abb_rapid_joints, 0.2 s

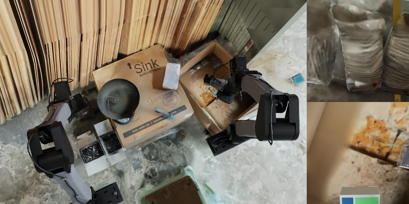R joints -24 81 31 -37 -8 -61, 188 -362 188, 10 11 -99, 60 -80 -3, 26. L joints -9 125 72 -21 -1 -19, 427 254 142, 27 -1 -96, 17 -98 6, 59. Camera 34 40 1243, 23 -10 -97, -42 -91 0
T_ROB_R: MoveAbsJ [-23.9,80.6,30.7,-36.5,-7.5,-60.7], vmax, fine, tool0;
T_ROB_R: g_MoveTo 26.1;
T_ROB_L: MoveAbsJ [-8.6,124.7,72.0,-21.3,-0.9,-19.4], vmax, fine, tool0;
T_ROB_L: g_MoveTo 59.3;

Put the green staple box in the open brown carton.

T_ROB_R: MoveAbsJ [-25.8,88.2,26.5,-21.8,-9.6,-61.3], vmax, fine, tool0;
T_ROB_R: g_MoveTo 0.0;
T_ROB_L: g_MoveTo 58.7;
